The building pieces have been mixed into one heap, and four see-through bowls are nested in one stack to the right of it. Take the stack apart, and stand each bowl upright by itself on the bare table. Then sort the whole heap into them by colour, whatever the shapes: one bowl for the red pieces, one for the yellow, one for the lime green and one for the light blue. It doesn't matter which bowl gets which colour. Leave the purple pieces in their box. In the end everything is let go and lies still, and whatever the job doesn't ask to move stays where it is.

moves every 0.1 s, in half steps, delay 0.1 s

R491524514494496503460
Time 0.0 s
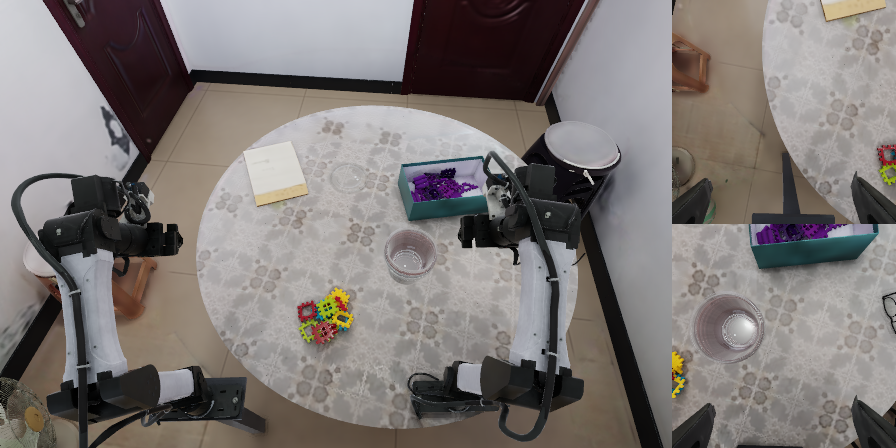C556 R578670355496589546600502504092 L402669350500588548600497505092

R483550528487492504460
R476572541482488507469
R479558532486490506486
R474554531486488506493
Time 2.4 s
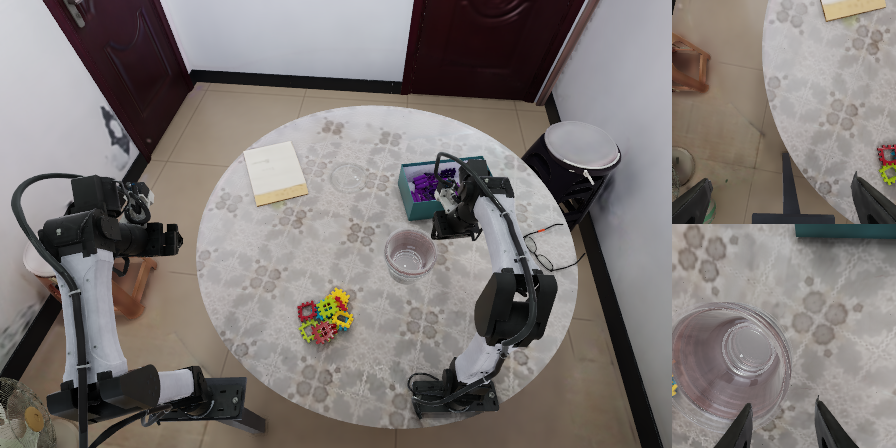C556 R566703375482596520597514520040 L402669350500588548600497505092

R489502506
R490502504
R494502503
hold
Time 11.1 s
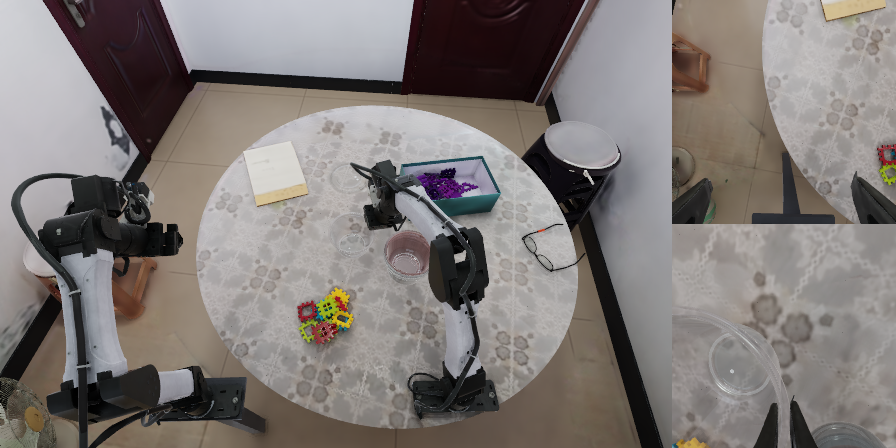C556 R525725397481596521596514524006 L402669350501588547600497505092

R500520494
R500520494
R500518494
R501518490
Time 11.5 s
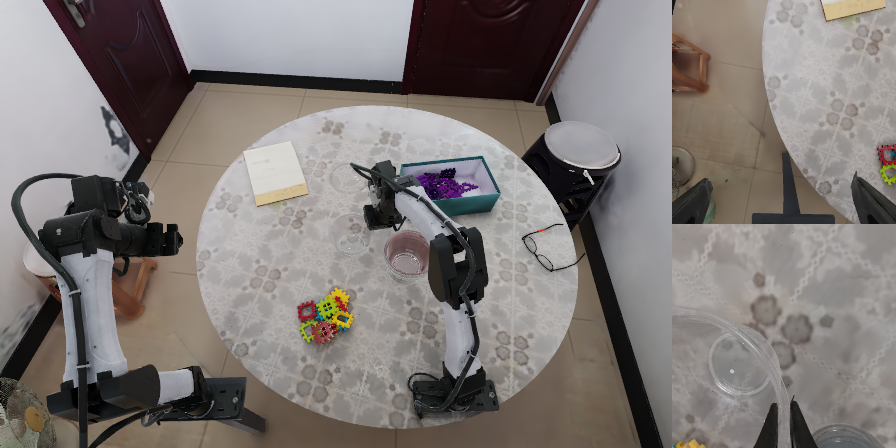C556 R525725397481596522596514524006 L402669350501588547600497505092

R501514493
R501508496
hold
hold
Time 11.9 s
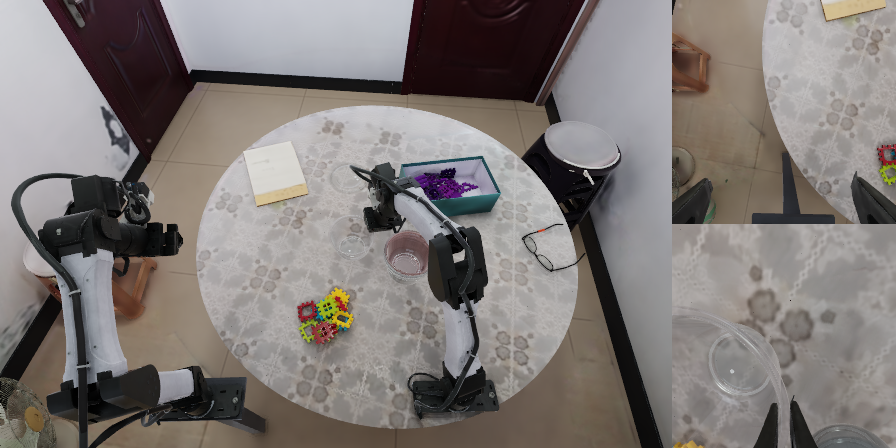C556 R525727396481596520596514523006 L402669350501588547600497505092

R497488506504500501524
R494474514508500503524
R496434513510500504516
R496396513511500503500
R513386499511504503500
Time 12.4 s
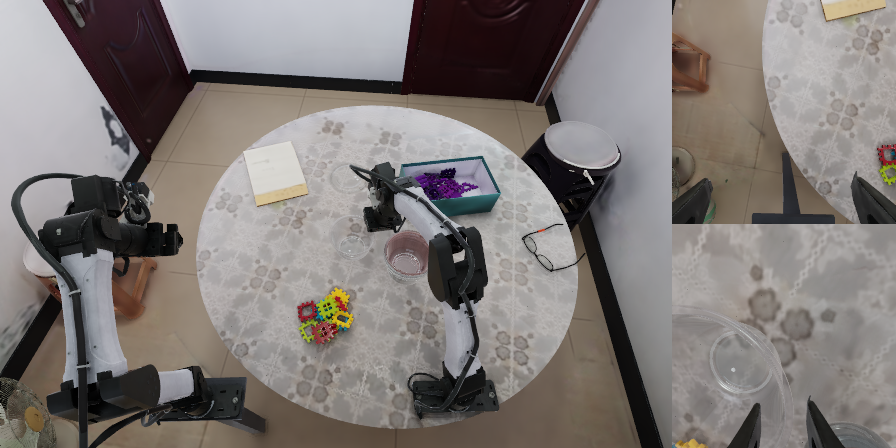C556 R525725396481596519596514523029 L402669350501588547600497505092

R530394485511508503500
R550406462506512503500
R560404461508514503515
R574408461508516503515
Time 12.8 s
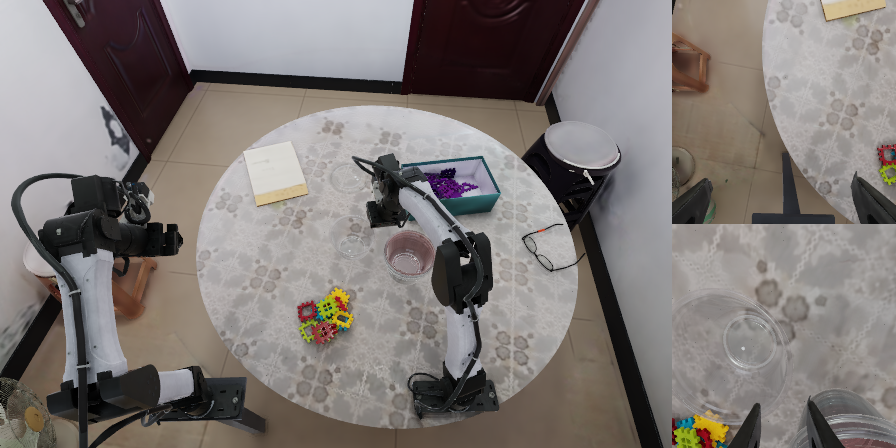C556 R528715391482597519597514520032 L402669350501588547600497505092

R572422468508516503507
R575438465508516503500
R579448458507516501500
R574452458507514501500
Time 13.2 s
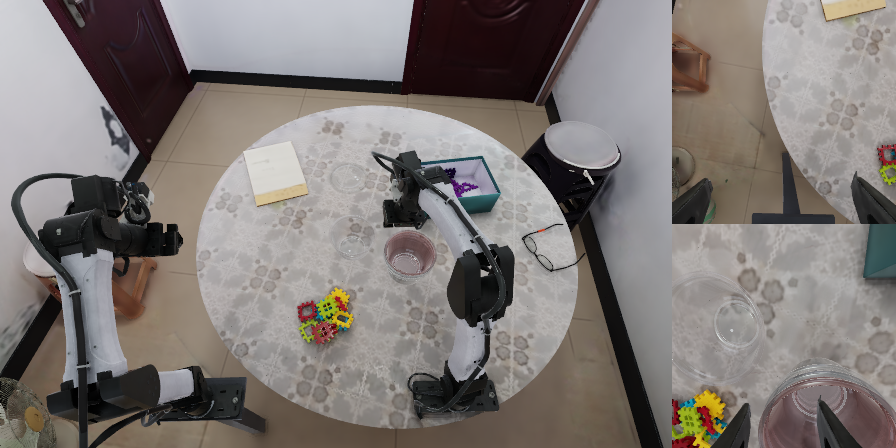C556 R538707386484596521598514513043 L402669350501588547600497505092

R577458461510514501500
R581466460511514503500
R571472469511512503500
R568484469511510503500
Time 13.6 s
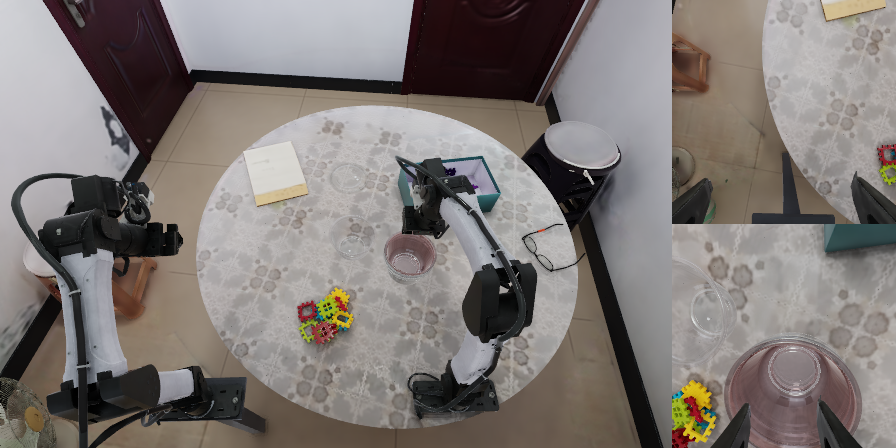C556 R550705379486596523599514503043 L402669350501588547600497505092

R562498466511508500500
R560504464508506500500
R544510473507502501500
R530512485506500503500
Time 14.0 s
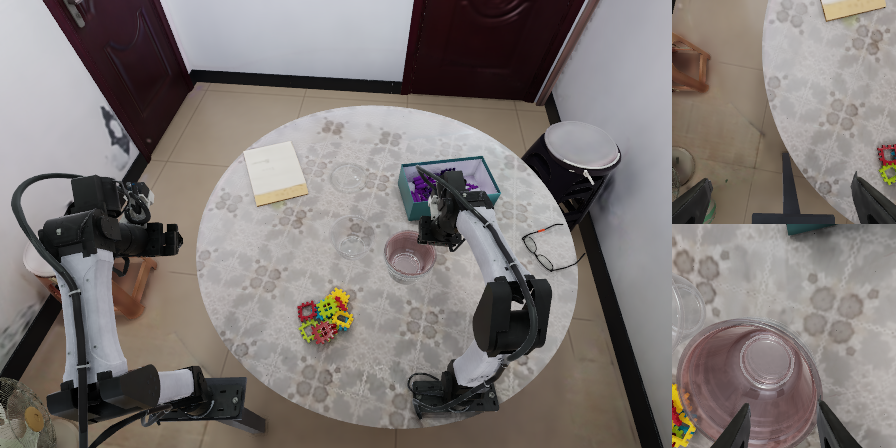C556 R560710374488596525599513497043 L402669350501588547600497505092

R520514489
R516508490504496504500
R514502492506496503500
R513496496506498503500
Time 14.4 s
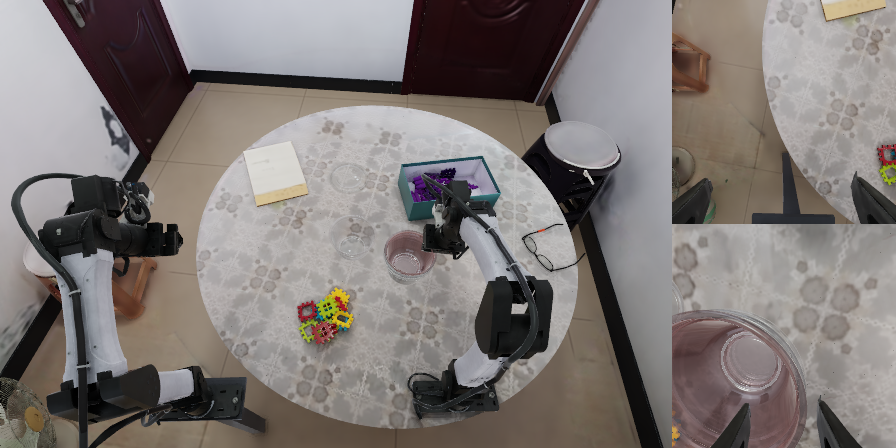C556 R563716372488596524599513497043 L402669350501588547600497505092

R510494496506498503500
R511492497506498503500
R511494497506498503500
R511494497506498503500
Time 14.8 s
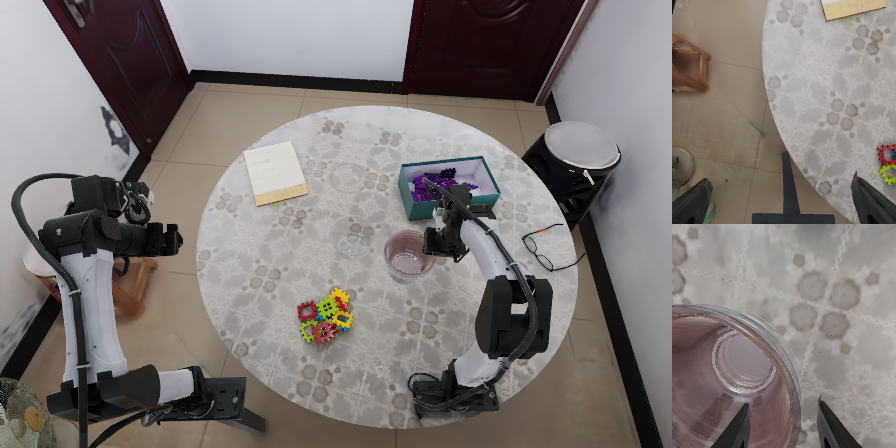C556 R564718372488597523599513497043 L402669350501588547600497505092

R510492499506498503500
R507488499507498504500
R506484500507498504500
R506482500507498504500
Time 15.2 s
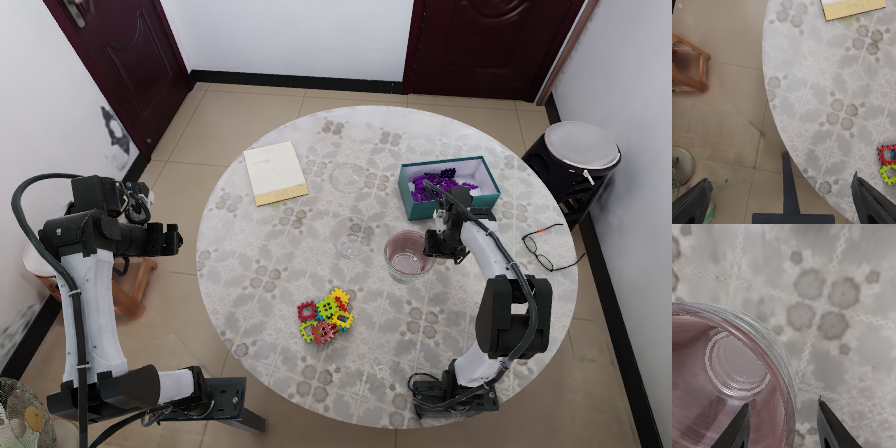C556 R564720371488597523599513497043 L402669350501588547600497505092

R504478501507498504500
R504478501506500503500
R504480501506500503500
R501482501
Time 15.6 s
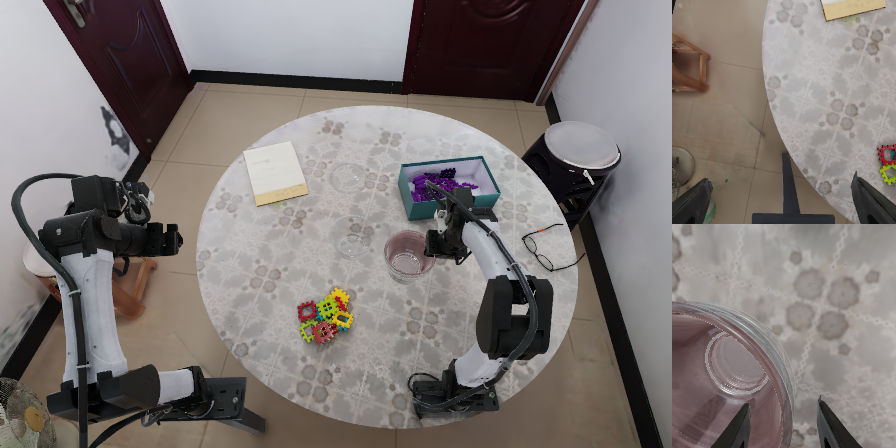C556 R565720371487596524599514497043 L402669350501588547600497505092

R501488501
R499494501
R500496500
R501496501
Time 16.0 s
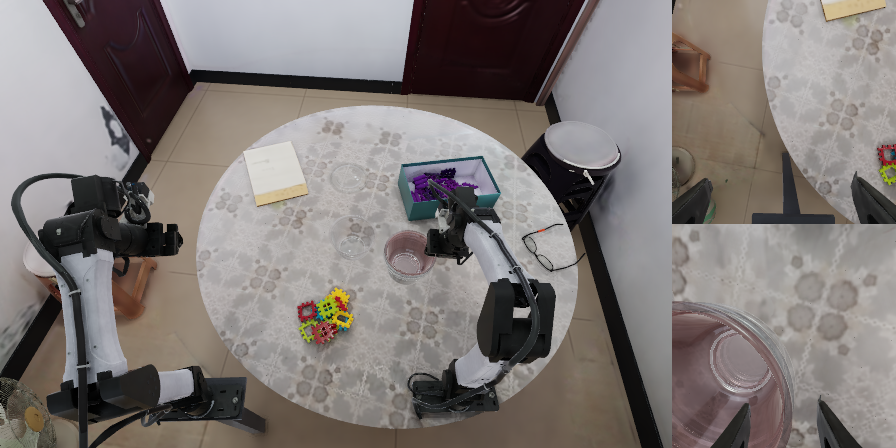C556 R565718371486596525599515498043 L402669350501588547600497505092

R500496503
R501496504
R501496504
R501496504
R501496504
R500496503
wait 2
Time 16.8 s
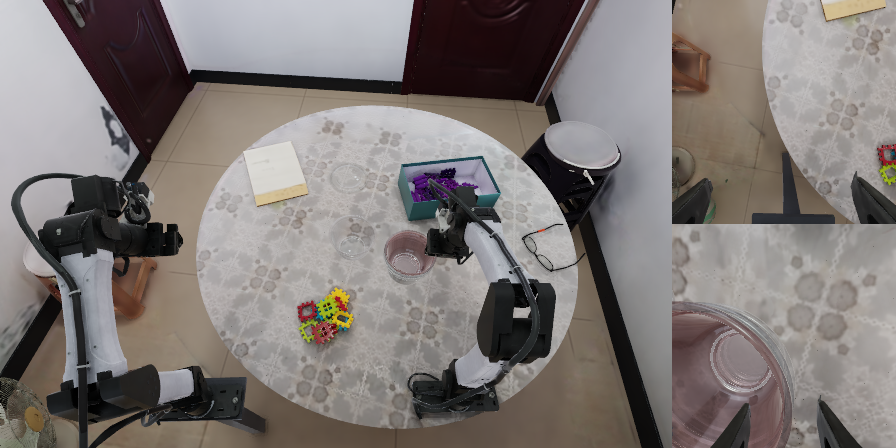C556 R565718371486596525599515498043 L402669350501588547600497505092

hold
R501500501501500499460
R500500500501500499460
R500500500501500499480
R500500500500500500493
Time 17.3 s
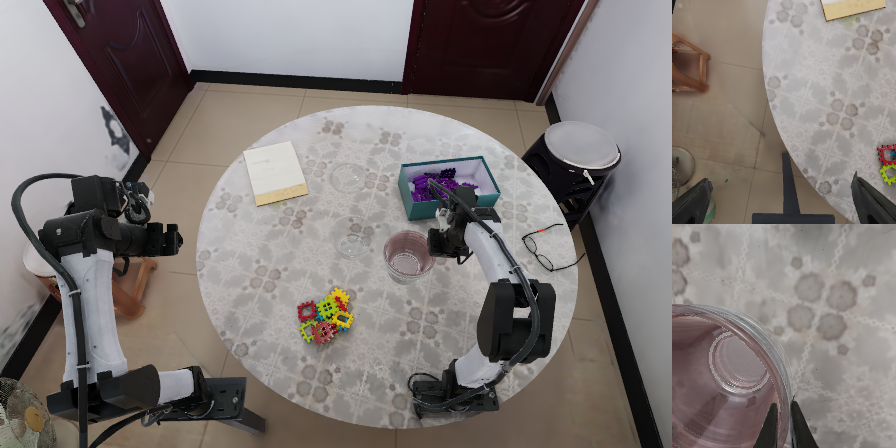C556 R565718371486596525599515498007 L402669350501588547600497505092

R500500500500500500493
R500500500500500500493
R500480511504500499493
R500460520510500499493
R501432518508500500493
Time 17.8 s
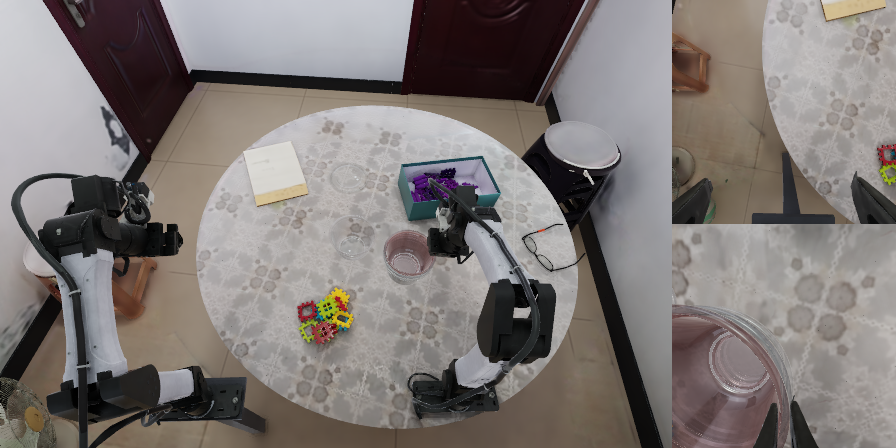C556 R565716372486596526599515498007 L402669350501588547600497505092

R500418508
R500406497500500500493
R500402489496500499493
R500434494
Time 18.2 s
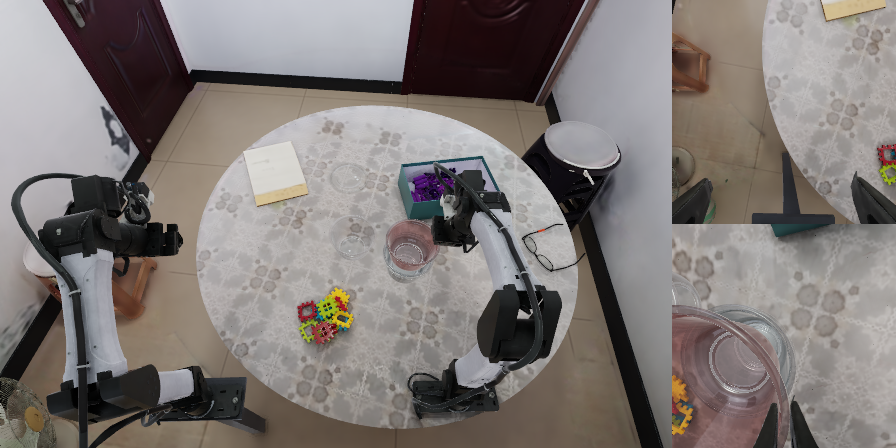C556 R565702372486596526599515498007 L402669350501588547600497505092

R500474506
R500506503
R500512500
R499512501
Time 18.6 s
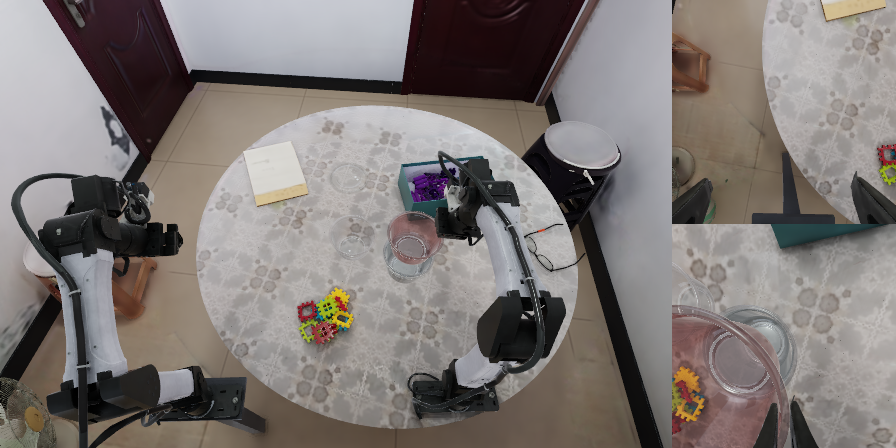C556 R565695372486595528599515498007 L402669350501588547600497505092

R499512501
R499510501
R500510503
R500508503
R499504501
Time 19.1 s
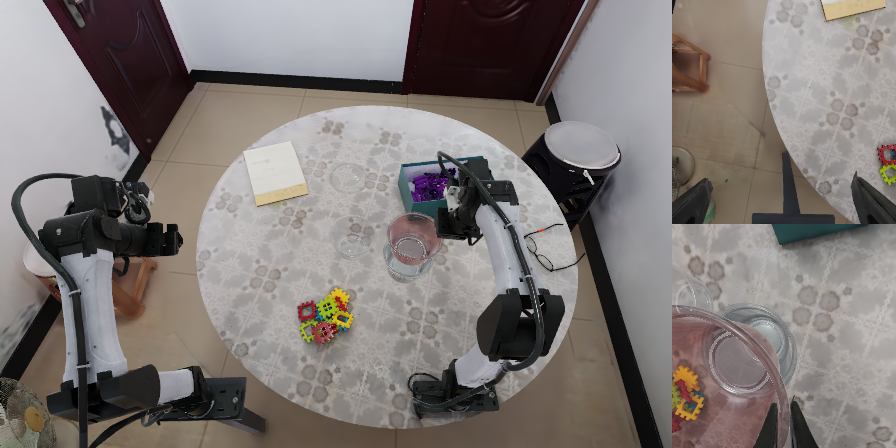C556 R565696372486596526599515498007 L402669350501588547600497505092

hold
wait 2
R523496480
R544492459
R560488441
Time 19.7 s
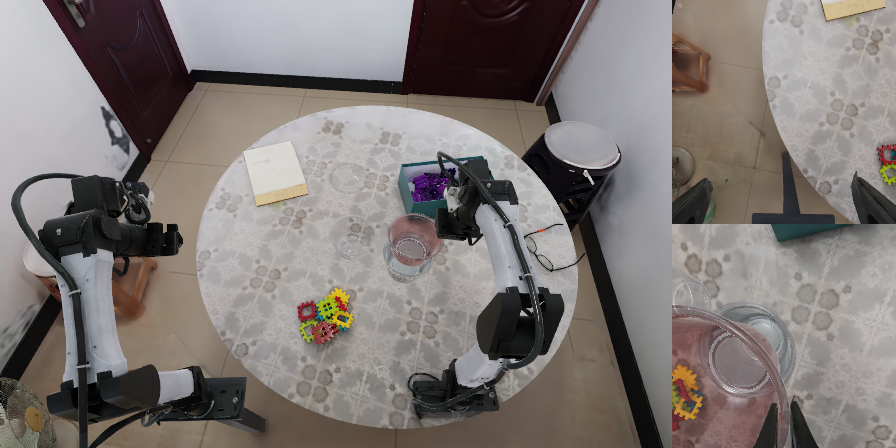C556 R566697371487596525599514497007 L402669350501588547600497505092

R543488449
R541492451503494503493
R546502449501492504493
R553506445499494504493
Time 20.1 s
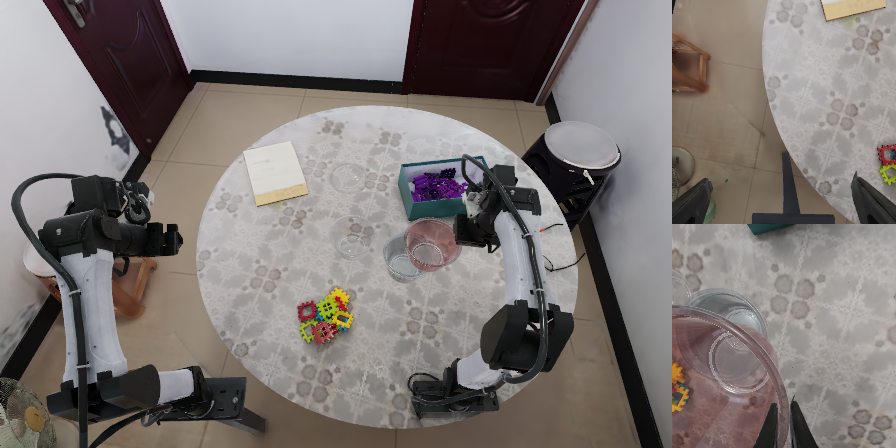C556 R576694365489596526599513494007 L402669350501588547600497505092

R554512449503492503493
R555520454506490503493
R550524457504490501493
R544536462507490501493
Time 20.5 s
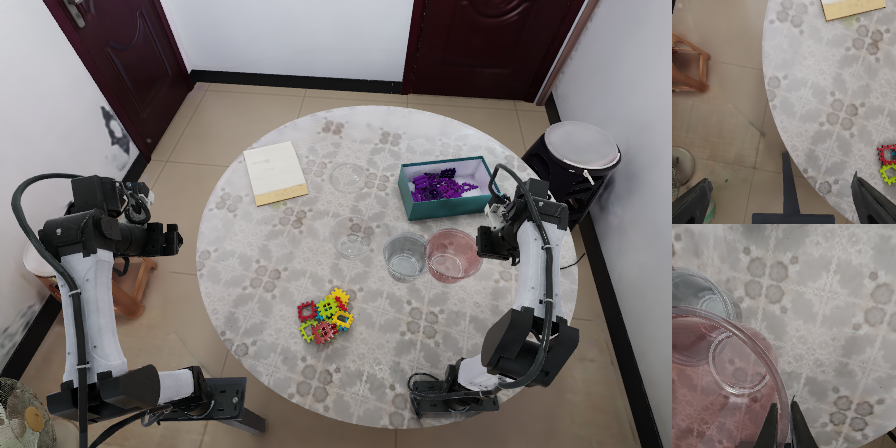C556 R588696357489596525599513492007 L402669350501588547600497505092

R538548462507488501493
R534554461503490503493
R526562466501490504493
R520570472503490503493
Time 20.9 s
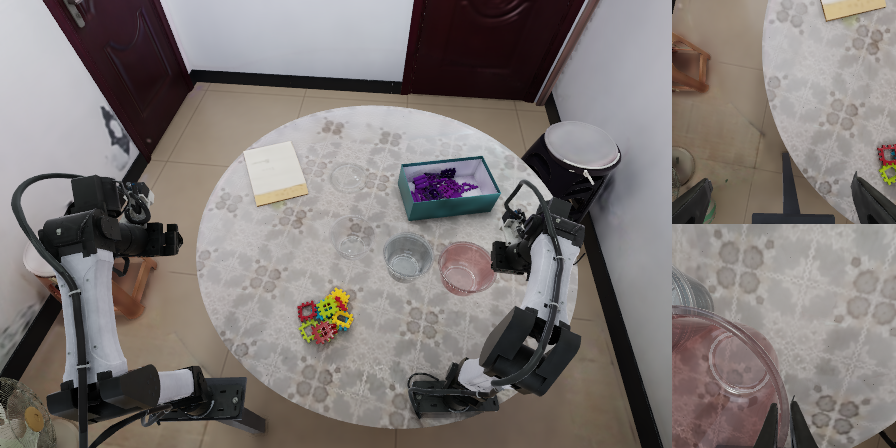C556 R597704352490596526599512493007 L402669350501588547600497505092

R514574472501492504493
R506572475500494506493
R499564479501494507493
R493558482500494508493
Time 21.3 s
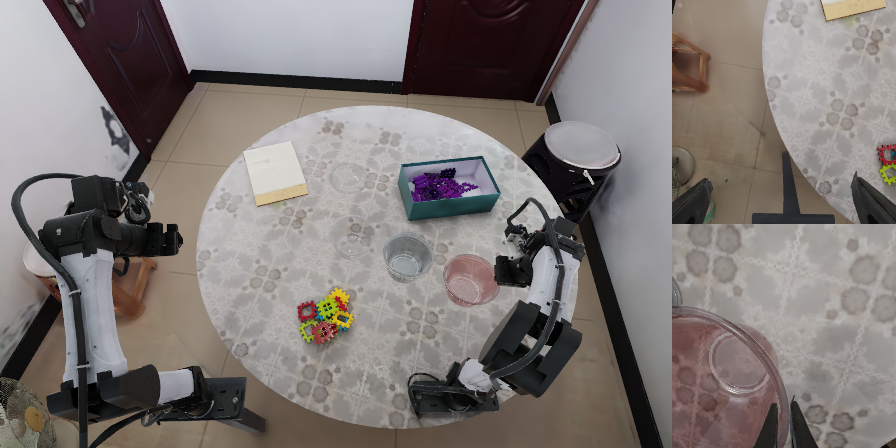C556 R602715350490596526599512495007 L402669350501588547600497505092

R493552484499496510493
R492546486497496508493
R490542487497496508493
R490536487499498507493
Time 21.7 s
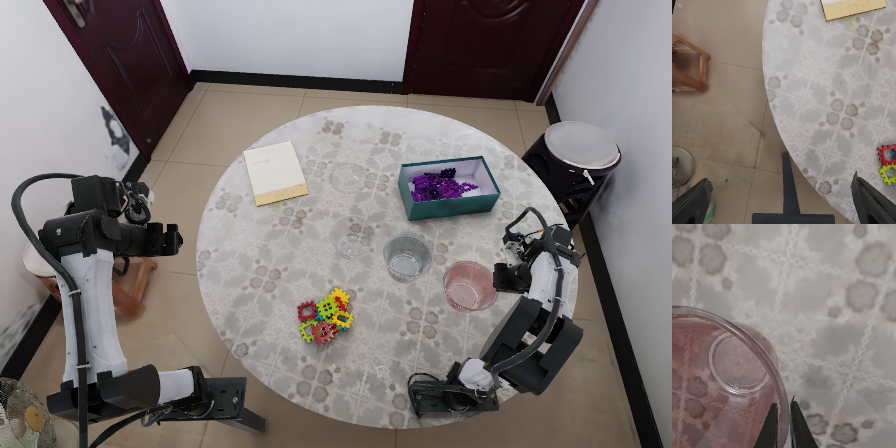C556 R602721348489596525599513496007 L402669350501588547600497505092

R492534489499498507493
R490532487499498507493
R493528493500498508493
R496524496503498506493
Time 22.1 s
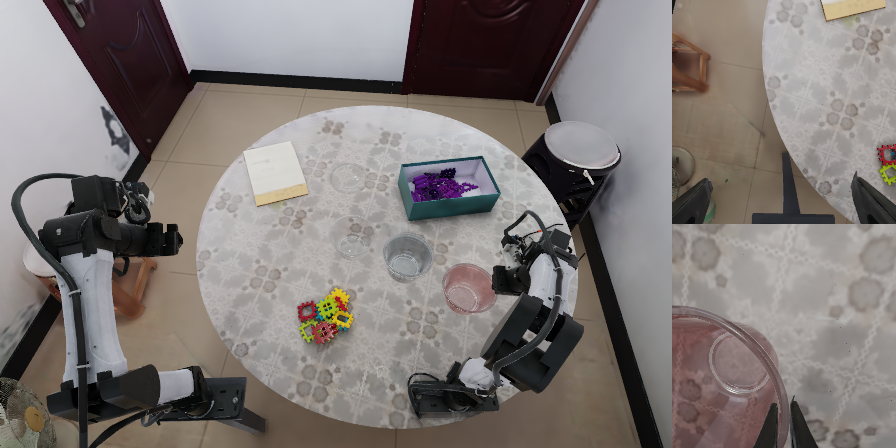C556 R603724348489596525599513496007 L402669350501588547600497505092

R496520499503498506493
R490518493501498507493
R489518491499498507493
R489516491500498506493
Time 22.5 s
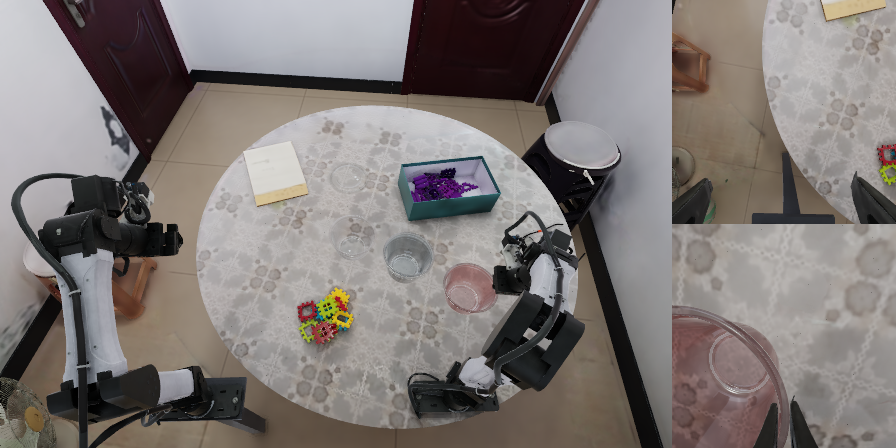C556 R604724349489596526599512497007 L402669350501588547600497505092

R489516491500498506493
R489516491500498506493
R490512493500500506493
R493508496
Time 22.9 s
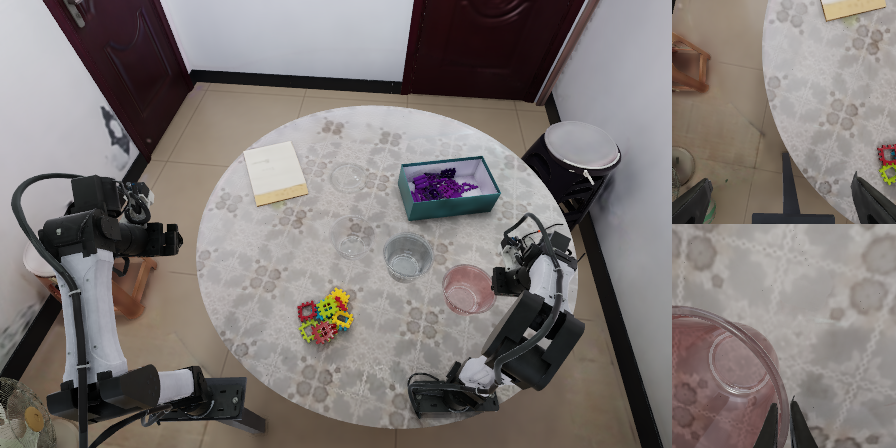C556 R603726349488596526599514497007 L402669350501588547600497505092

R493506496
R494506494
R494506494
R500492503501500499523
R506478509506498497523
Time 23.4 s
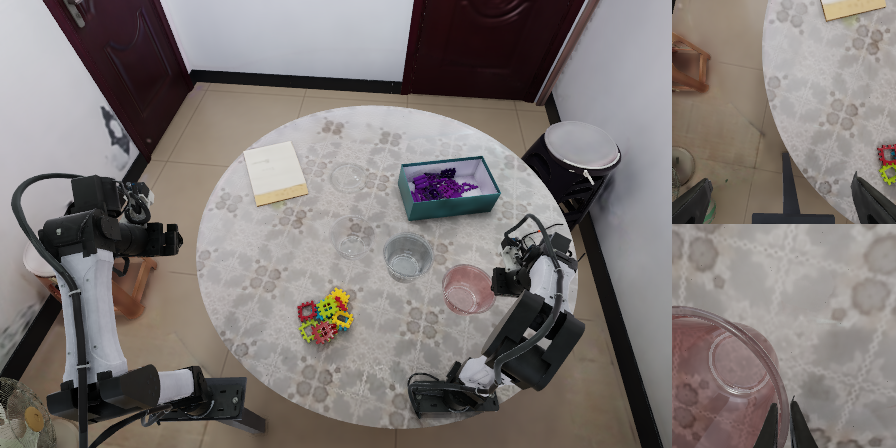C556 R603726349487596527599515497010 L402669350501588547600497505092

R506442509507498496517
R504406507509500494500
R486400528511500492500
R464412546514500489500
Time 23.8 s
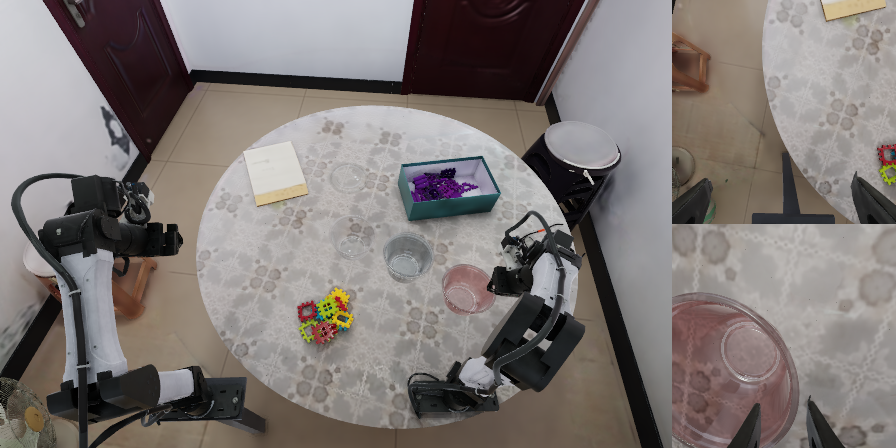C556 R602721347485596525599516497029 L402669350501588547600497505092

R447436546509502494500
R439454546503504497514
R442460552503508497514
R447462552503510497507
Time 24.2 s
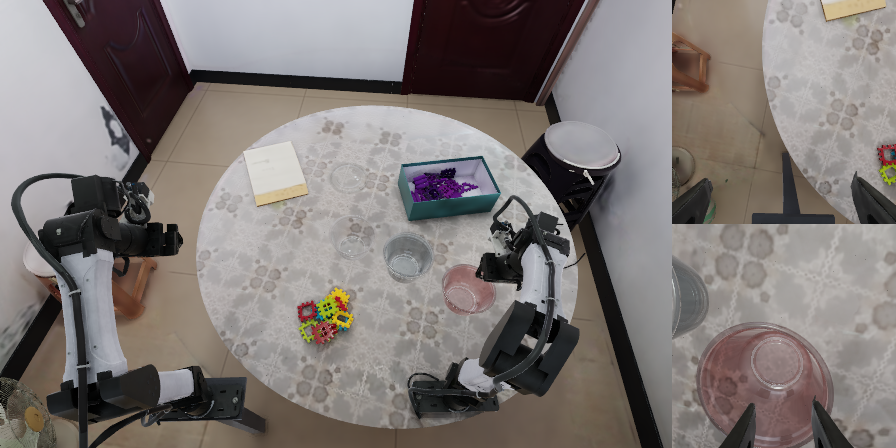C556 R592714354484595526599516501039 L402669350501588547600497505092

R447470555503510497500
R444478558501510496500
R444482560501510496500
R444486560504512496500
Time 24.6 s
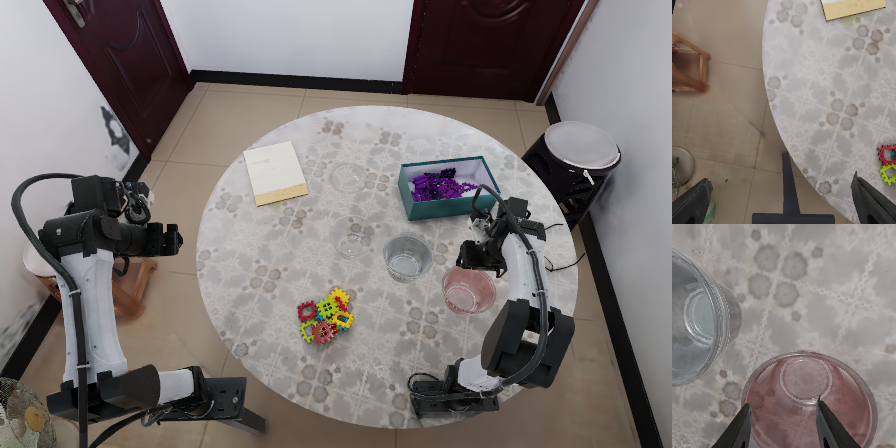C556 R581712361483595525599517502042 L402669350501588547600497505092

R446490559504512496500
R446494553504510496500
R467490541504510496500
R480500531504510496500
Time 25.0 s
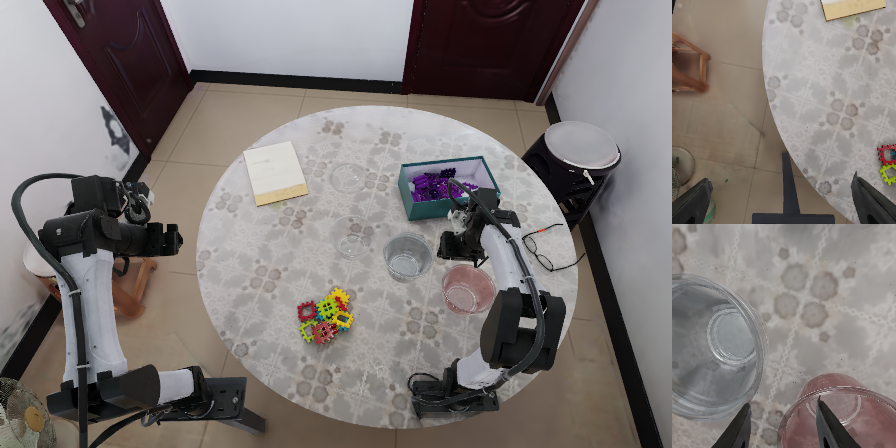C556 R571714368483595525599517501042 L402669350501588547600497505092

R489506525506508494500
R486514520503506494500
R486524506497506494500
R489526503496504496500
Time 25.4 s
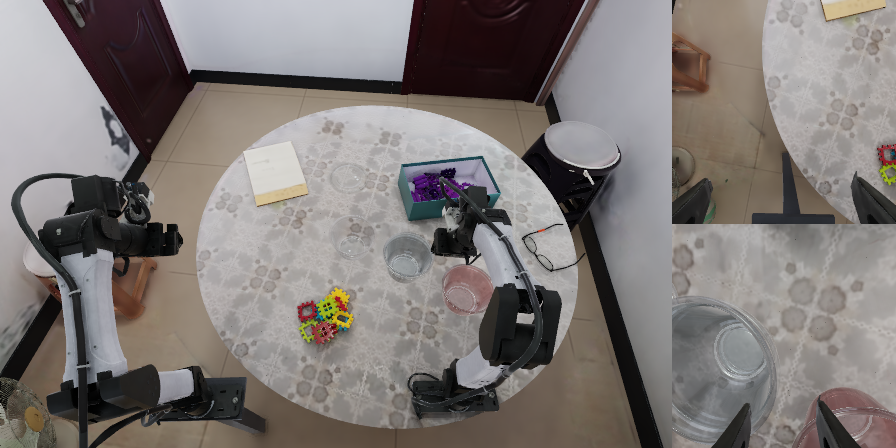C556 R568716371484595528599517500042 L402669350501588547600497505092

R491522503496504496500
R493518504499504496500
R491516503499504496500
R491516503497504494500
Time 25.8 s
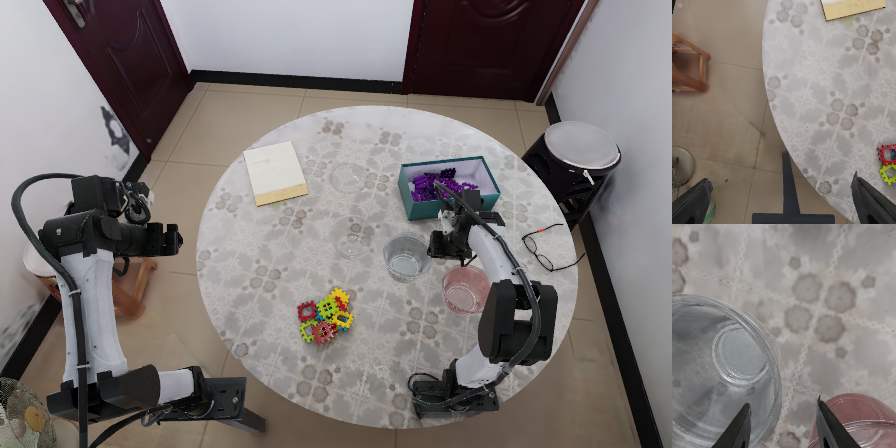C556 R566720371484595527599517499042 L402669350501588547600497505092

R491514503497502494500
R494510503
R499506501
R500502503
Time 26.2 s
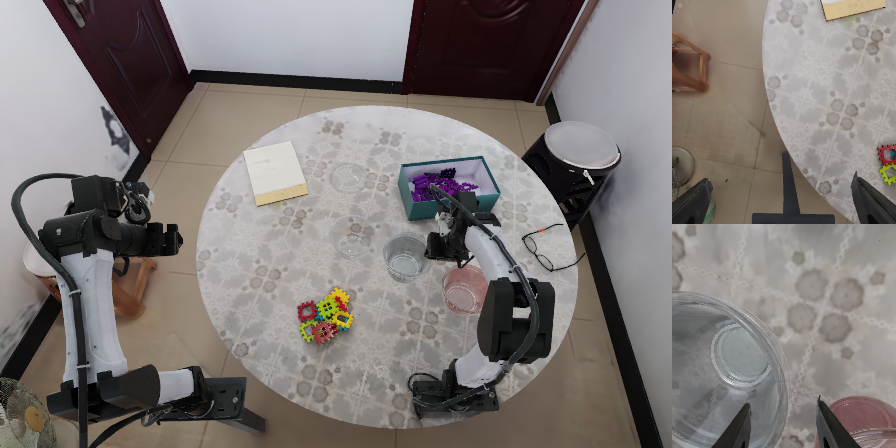C556 R565722371484595525599517499042 L402669350501588547600497505092

R500502503
R500502503
R500502503
hold
hold
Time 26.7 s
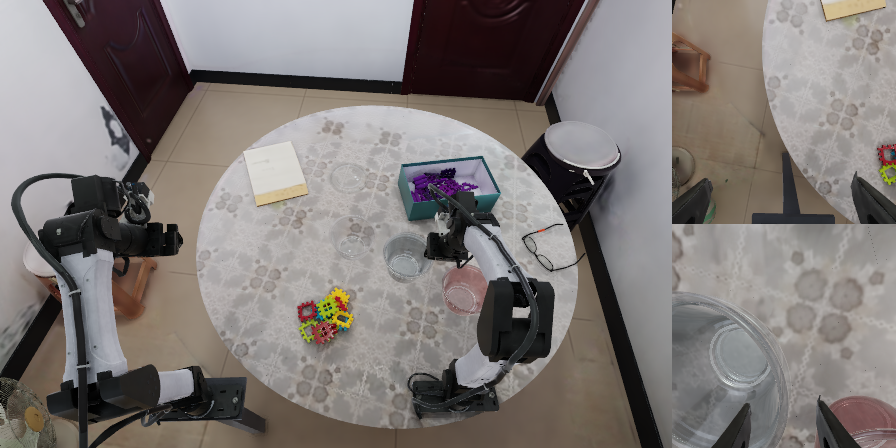C556 R565722371485596525599515499042 L402669350501588547600497505092

hold
hold
hold
hold
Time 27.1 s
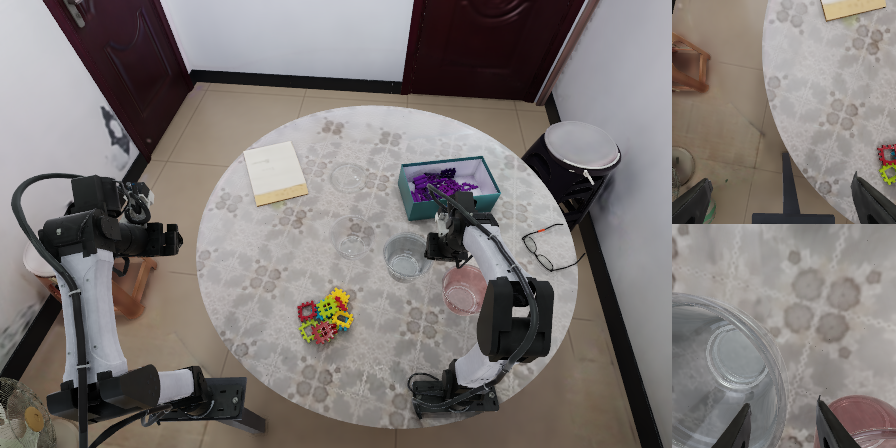C556 R565722371487596525599514498042 L402669350501588547600497505092

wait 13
R500498503501500501460
R500498503500502500460
R501498501500502500481
R500498500500500500494
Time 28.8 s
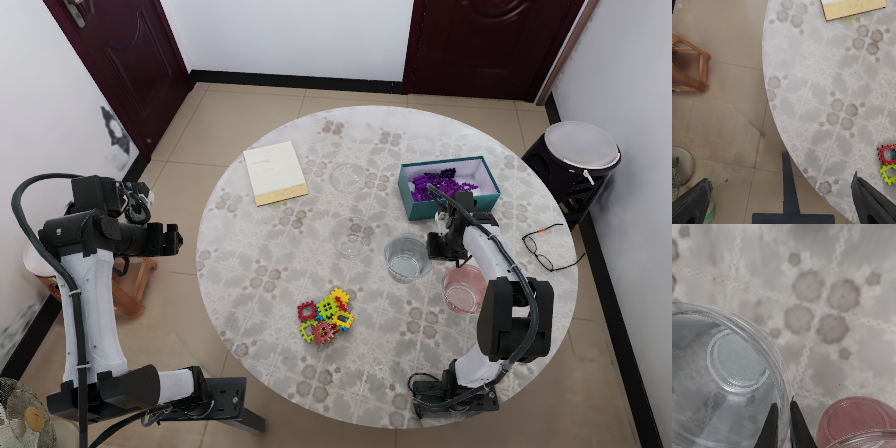C556 R565722371487596526599514498006 L402669350501588547600497505092

R500498500500500500494
R500498500500500500494
R500474511506500500494
R501448521511500500494
R500424520511500500494
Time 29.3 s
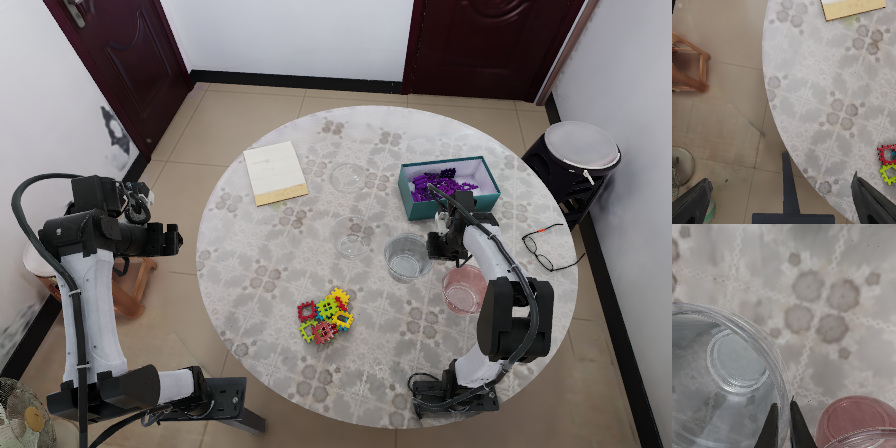C556 R565721372487596526599514498006 L402669350501588547600497505092

R501412513508500500494
R500402497501500501494
R500394489497500500494
R500424497
